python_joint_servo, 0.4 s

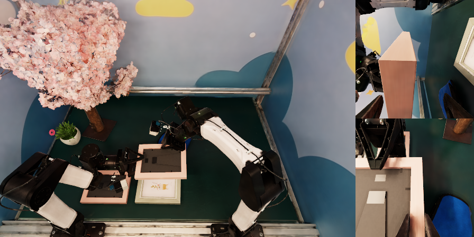R joints 32 96 85 -54 -34 -49, 282 -20 202, 0 66 -75, 100 -1 -1, 21. L joints -18 94 19 77 72 86, 222 67 163, 1 -100 -1, -4 1 -100, 83. Camera -130 -75 868, 64 0 -77, 1 -100 0
right.servo_j([0.559, 1.675, 1.483, -0.942, -0.587, -0.862])
right.gripper.move(0.021)
left.servo_j([-0.308, 1.632, 0.324, 1.337, 1.250, 1.509])
left.gripper.move(0.083)

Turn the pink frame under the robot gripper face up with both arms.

right.servo_j([0.559, 1.675, 1.477, -0.941, -0.594, -0.867])
right.gripper.move(0.000)
left.servo_j([-0.344, 1.599, 0.351, 1.299, 1.233, 1.516])
left.gripper.move(0.043)
